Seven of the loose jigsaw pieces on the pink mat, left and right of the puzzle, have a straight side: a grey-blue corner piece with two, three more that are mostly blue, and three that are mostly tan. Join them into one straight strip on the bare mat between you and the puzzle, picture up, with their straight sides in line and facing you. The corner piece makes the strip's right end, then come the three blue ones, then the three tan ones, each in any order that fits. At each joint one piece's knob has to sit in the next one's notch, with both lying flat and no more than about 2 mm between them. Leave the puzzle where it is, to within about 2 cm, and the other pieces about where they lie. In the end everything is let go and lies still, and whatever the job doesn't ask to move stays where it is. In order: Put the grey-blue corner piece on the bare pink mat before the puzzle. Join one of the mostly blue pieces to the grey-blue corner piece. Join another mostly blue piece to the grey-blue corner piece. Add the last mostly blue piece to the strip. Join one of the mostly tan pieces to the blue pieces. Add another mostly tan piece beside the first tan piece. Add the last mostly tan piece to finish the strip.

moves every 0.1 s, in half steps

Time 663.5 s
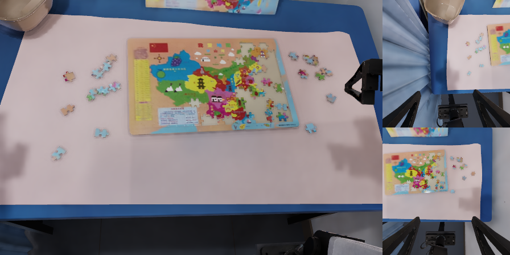C565 R595603317497590544600501503095 L402603309500589545600499502094

R514520511498500500500 L521516505498500500500
R529542525494500499500 L543534509496500501500
R539558535492498498494 L561548513492498500494
R545562547494496499494 L559546513494494501494
R542560550496494499490 L551540517498490502490
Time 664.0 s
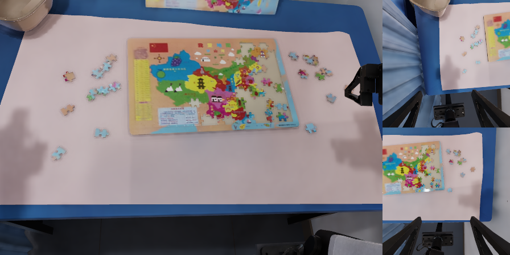C565 R601613320499593537600501501088 L414611311503592539600498497087

R542556552498494500493 L549540519500488502493
R540556552498494500490 L551542519498486502490
R540558550498494500493 L553542520498486502493
R540558550498494500500 L553546522496486501500
R543558548498494500500 L552552524495488503500
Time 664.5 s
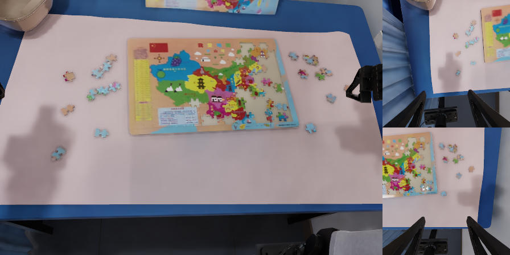C565 R609625328499595531600500502077 L427620313502593536600498498076

R543560548498494500500 L552554524493488503500
R543562548498494500500 L553554522495488503500
R541562546496494499500 L553552522495488503500
R543562546496494499500 L553552520495488503500
R545562547496494499500 L555552522493488503500
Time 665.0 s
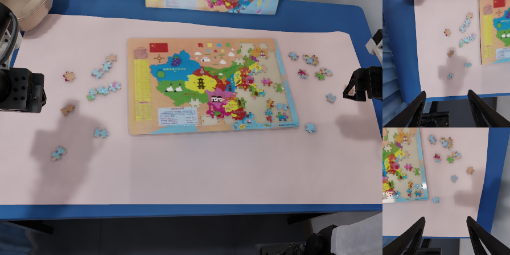C565 R618639335498597525600501503077 L440630317501595531600499499076

R547558547496494499500 L555554520493490503500
R535530538 L534538514496490501500
R521508527505496497500 L530534513498490502500
R511490517507496497500 L526530512498490502500
R508488512507498497500 L530536511495492503500
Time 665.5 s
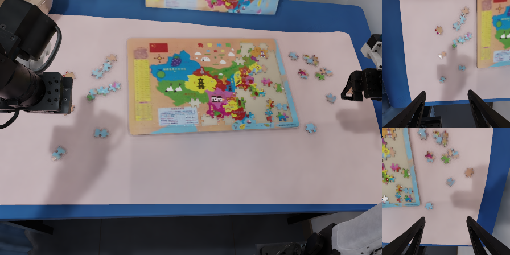C565 R622646339498597522600501504077 L449638319501596528600498501076

R506488510 L521528507495494505500
R506488510 L517520508497494503500
R505488507 L512514509499494504500
R503492505 L514512509501496504500
R500496502 L514512509
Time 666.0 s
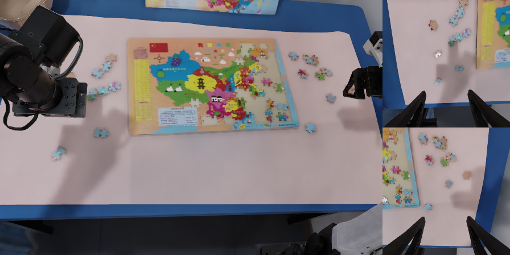C565 R623645341499597524600500505077 L453643320501597525600499502076

L512508511
L512508511499496504500
L510510510499494504500
L510508508
L505504505
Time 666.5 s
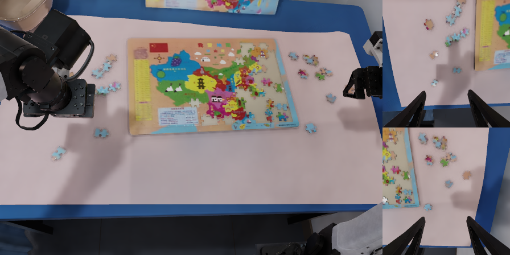C565 R623645341499597524600500505077 L456645320501597524600499502076

L501500506
L497498505
L497498505
L497498505
L497498505
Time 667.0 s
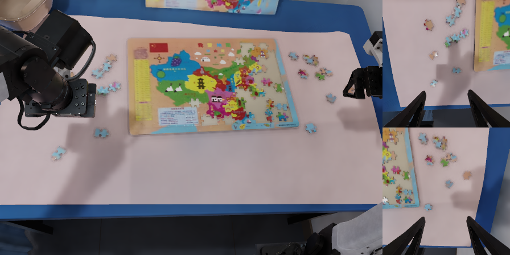C565 R623645341498597525600500505077 L456645321500597525600499503076

L497498503
hold
L497500497
L497502497
L497502497
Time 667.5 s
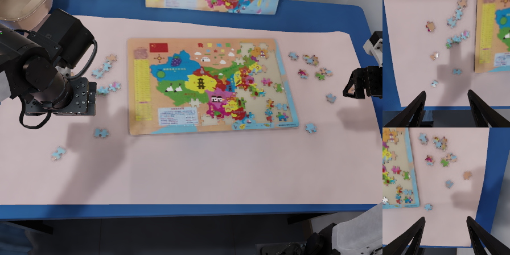C565 R623645341498597525600501505077 L456644321499597525600500504076

hold
hold
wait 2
R501512506495486495490 L502526502490504500492
R503524515492470492490 L501552504480506500492
R505538522488458489486 L505576505469510499487
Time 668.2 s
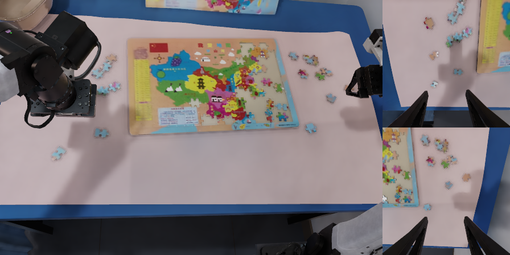C565 R623644342499597526599498511065 L456649322497598519600502504066

R505558524482452488491 L503586503466512497491
R502570519476448489486 L506580501466514495486
R502570517476446487490 L510574502469514491491
R504564517476446487494 L512546503479512491495
R505564513476446487500 L508522500488508491500
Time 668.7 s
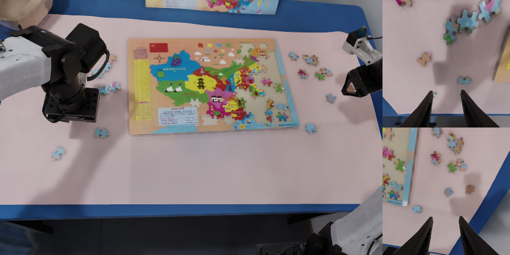C565 R624652348498598518591494540049 L456665323497600501600503498051

R505566513476446489500 L507500497495506493500
R504568511475446491500 L507494497497504493500
R502554502479460493500 L505496497497504493500
R500552498479462495500 L503496497497502493500
R501548496480464496500 L501496496
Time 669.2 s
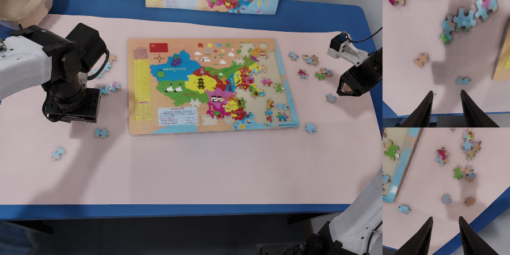C565 R625658353499599511578494563048 L457665323499600500600501497051

R502550500480466496500 L500496498
R499550494480472496500 L500496498
R498546491480474498500 L501496496
R498544491480476498500 L498496498
R499544494482476498500
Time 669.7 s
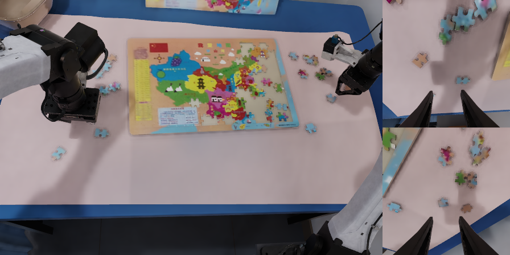C565 R626662356500600508567494574048 L457665323500600499600500496051

R498548491480474498500 L498496498
R496548489480476498500
R497542487482482498500
R496538483484488499500
R496532481484492499500
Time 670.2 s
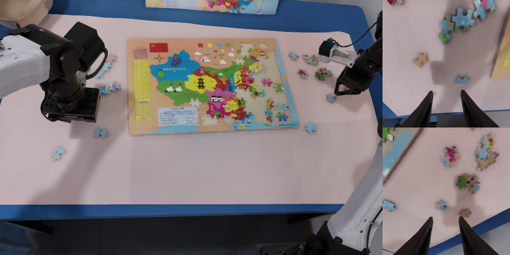C565 R626664357500600506560495580048 L457664323500600499600500496051

R496532483484494499500
R496532483484496500500
R495532485485496501500 L498504498
R497530485487496501500
R499520487492498500500
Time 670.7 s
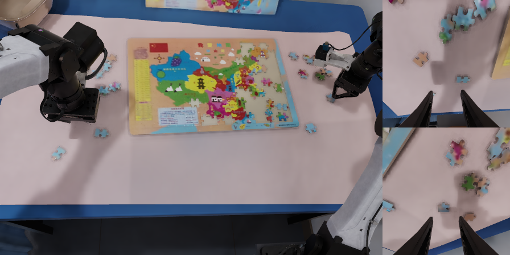C565 R625667356500600501558499582048 L457664323500600499600500496051

R500508492
R499504494
R497504495
R497504495
hold
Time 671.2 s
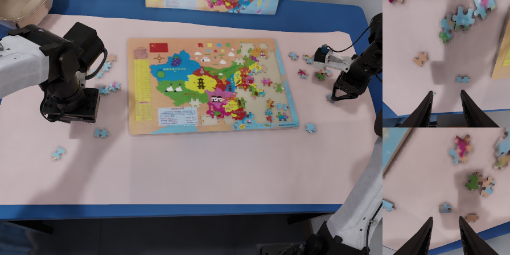C565 R625668355500600499558501582048 L457664323500600499600500496051

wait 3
R502496502
R502496502
R502496502
R495498503
R489500504
R491510504
R492516507
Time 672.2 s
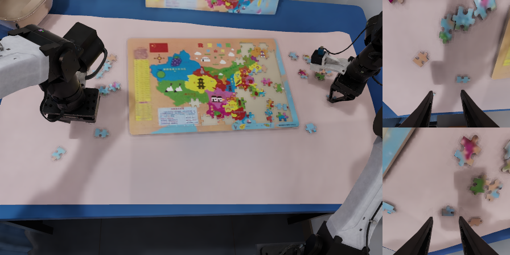C565 R624670354499600498557502582048 L457664323500600499600500496051

R499514506
R503514507
R503512507
R503512507
R501514504
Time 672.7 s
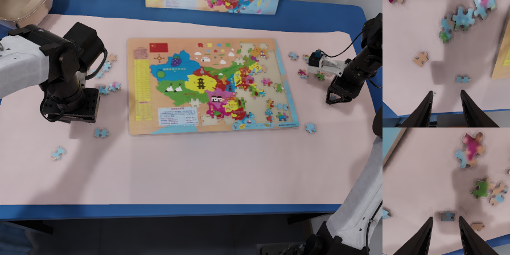C565 R624672355500600499557501582048 L457664323500600499600500496051

R501516504
R501518504
R501514504
R502512502
R502510502
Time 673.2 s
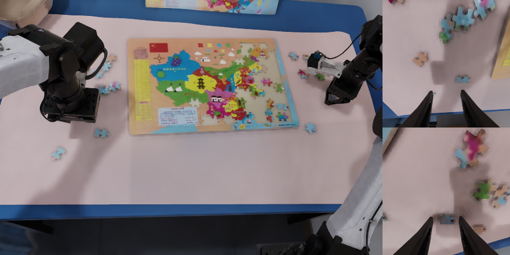C565 R624674355500600500557500582048 L457664323500600499600500496051

R502510500
R500510500
R500510500
R500508500
R500508500
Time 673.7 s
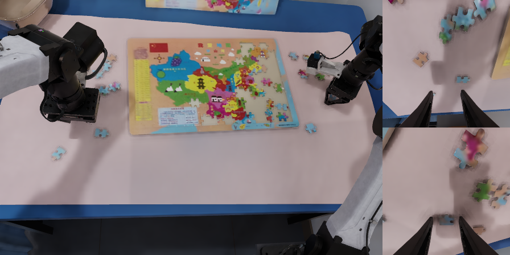C565 R624674355500600500557500582048 L457664323500600499600500496051

R500506500
R500504500
R500504500
R500504500
R500504500
R500504500
R500504500
R500504500
R500504500
R500504500
R500504500
R500502500500498500471
R498500500500498500471
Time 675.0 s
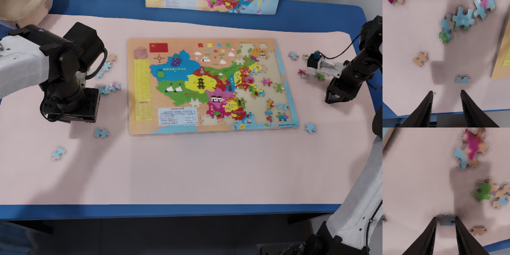C565 R624674355500600499558501582030 L457664323500600499600500496051

R498500500498498500485
R498500498498498500495
R500476500500498500495
R500452500500498500495
R497430495500498500505
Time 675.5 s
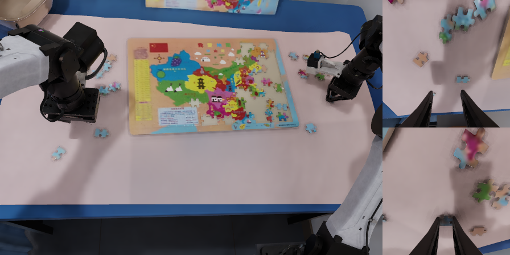C565 R624674355500600498558502582025 L457664323500600499600500496051

R496410489
R491424474502514498500
R489440465502528498500
R489448459505540497500
R491448465510546494500
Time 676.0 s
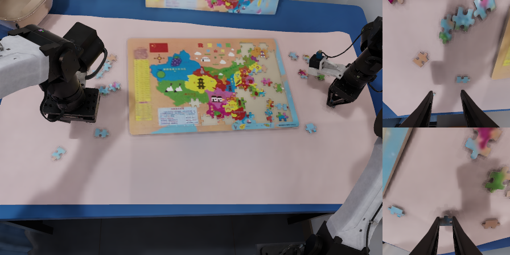C565 R621672349497600492567507574025 L457664323500600499600500496051

R494450472514548493500
R497452477516550491500
R498456481516550491500
R499462485516552491500
R500468492516552491500
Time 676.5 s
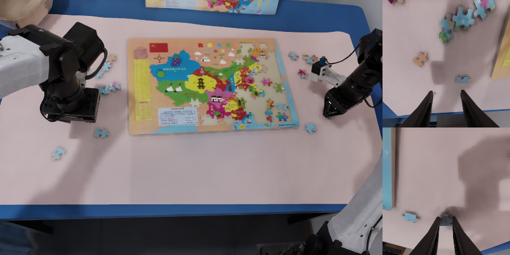C565 R619674341497600492586507551025 L457664323500600499600500496051

R501472494516552491500
R504470501516538491500
R502476498513524495500
R504480501511512496500
R504486499509506496500
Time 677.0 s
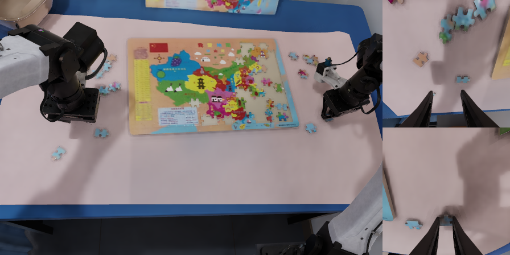C565 R618674340499600496594503534025 L457664323500600499600500496051

R504490499507502495500
R503494497505502497500
R503498497
R503502497
R503502497
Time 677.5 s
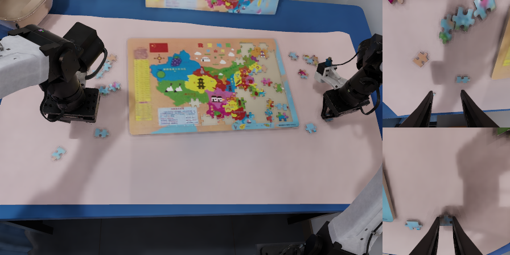C565 R618674340499600497594502533025 L457664323500600499600500496051

R503502497
R503502497
R503502497
R503502497
R503502497
R503502497
R503502497
R503502497
R503502497
R503502497
R503502497
R503502497
R502500498
R500496500
R500496500503500497514
R500496500503500497506
R504498501
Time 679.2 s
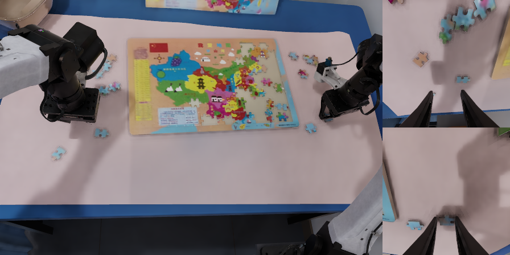C565 R618674340498600497594502533032 L457664323500600499600500496051

R506498501
R504498499
R504498499
R502498498
R502502498
R502508498
R504508499
R504508499
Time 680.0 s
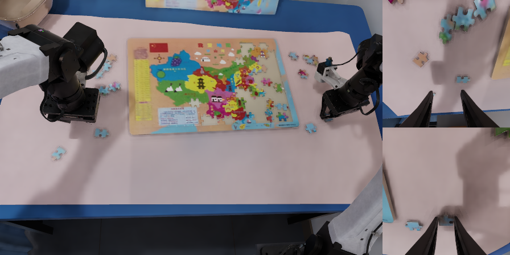C565 R618674340499600498595502533030 L457664323500600499600500496051

R502508498
R502508498
R502506498
R504508499
R504508499
R504508499
R502506498
R502506498
R502508498
R504508499
R504506499
R503500495
R502494492497498495500
R502494492
R502494492
R501494494498500498489
R501494494499500496489
R499494494498500498494
R499494496498500498495
R499494496498498498495
R499494496498498498495
R499494496500498500505
R499494496
R499474496
R499454496
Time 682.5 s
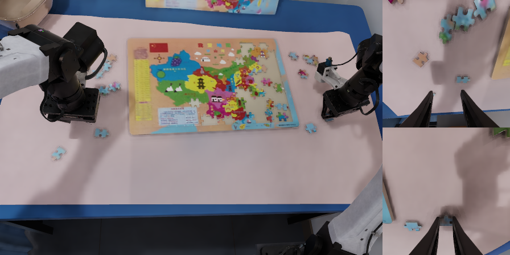C565 R618674340500600497595501533025 L457664323500600499600500496051

R499448496
R502444502
R504448511507500497500
R505452513509500496500
R505456513509500496500
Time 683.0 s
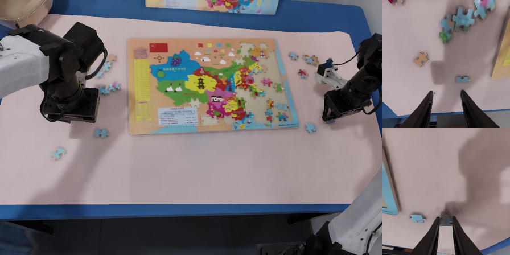C565 R618673337499600493595504532025 L457664323500600499600500496051

R505458515511498496500
R504458517511498496500
R506458520511500496500
R504460517511500496500
R503470513509500498500
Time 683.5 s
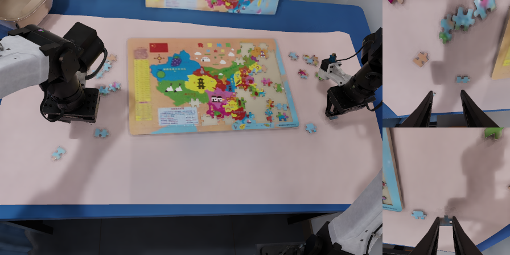C565 R618668339500600496595501533025 L457664323500600499600500496051

R501486504
hold
R498506500
R500506500
R500506500
R500506500
R500506500
R500506500
R500504500
R500504500
R500504500
R477492491500488500500
R455478482500478500500
R433474471500470500500
